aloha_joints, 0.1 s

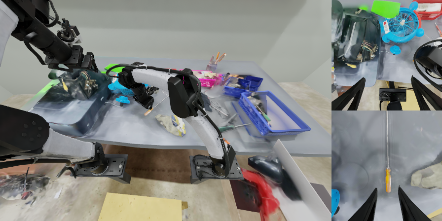R joints 53 139 128 -81 15 93, 314 85 59, 18 -17 -97, -64 -77 2, 41. L joints 13 78 100 -85 7 11, 276 307 307, 48 0 -88, 2 -100 1, 92. Camera -113 -16 542, 63 -1 -77, 1 -100 2
[0.231, 1.354, 1.744, -1.476, 0.117, 0.189, 1.00, 0.923, 2.432, 2.232, -1.412, 0.260, 1.625, 0.44]

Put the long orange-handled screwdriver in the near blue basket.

[0.231, 1.354, 1.744, -1.476, 0.117, 0.189, 1.00, 0.932, 2.428, 2.214, -1.400, 0.291, 1.635, 0.44]
